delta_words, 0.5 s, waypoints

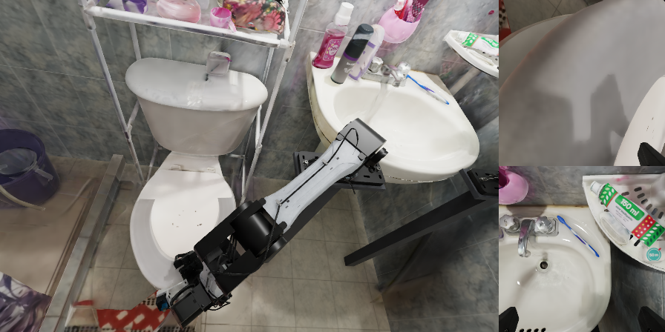R 696 135 595, 0 88 47, 100 0 -1, 95. L -65 841 169, -50 75 44, -42 -65 63, 87. Camera 449, 14 81 56, 99 -17 0

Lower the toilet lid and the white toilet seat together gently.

R right 0 L right 7 down 4 away 15 tipaway 5 cw 1 tipright 2 open 1
